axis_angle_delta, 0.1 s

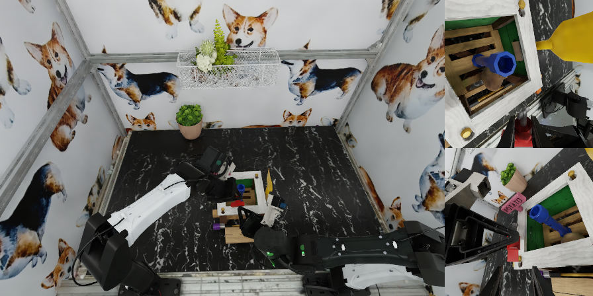R 188 -10 193, 85 43 -30, 6 -65 -76, 33. L 238 10 195, 7 -64 -77, -22 -76 61, 17. Camera -130 61 891, 64 -1 -76, -3 -100 -1

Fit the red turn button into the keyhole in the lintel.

right position: 0.9 1.0 -0.1; rotation: 0.17 -0.03 0.98 1.6; gripper: 3.1
left position: 0.0 0.0 0.0; gripper: 0.0
